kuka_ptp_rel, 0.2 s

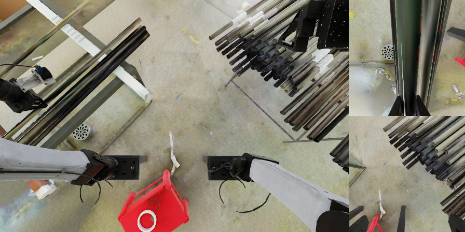R joints -13 77 98 -84 -6 -11, 276 -271 302, 46 1 -89, 0 -100 -1, 95. L joints 47 104 76 -61 -1 87, 223 474 63, 0 1 -100, -65 -76 -1, 17. Camera 65 -10 539, 23 1 -97, 0 -100 -1

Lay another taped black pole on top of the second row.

L: PTP_REL {A1 0.02, A2 0.23, A3 -1.08, A4 1.18, A5 0.01, A6 0.12}
L: GRIP(0.0)
